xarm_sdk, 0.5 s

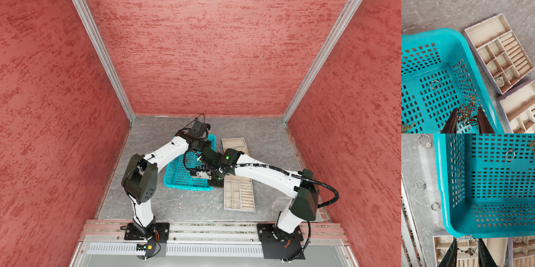R 188 9 148, 10 20 -98, 99 -8 8, 27. L 384 24 142, 38 -45 -81, -45 -85 26, 25. Camera -122 62 880, 63 0 -77, 1 -100 0
right.set_servo_cartesian([187.8, 9.4, 148.4, 175.0, -11.8, 86.5])
right.set_gripper_position(233)
left.set_servo_cartesian([383.8, 23.5, 141.6, 162.1, -31.8, -18.0])
left.set_gripper_position(220)

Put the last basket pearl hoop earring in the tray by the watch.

right.set_servo_cartesian([158.7, -28.6, 146.0, 172.1, -19.3, 85.7])
right.set_gripper_position(194)
left.set_servo_cartesian([395.2, -50.2, 130.9, 165.4, -32.0, -10.6])
left.set_gripper_position(169)
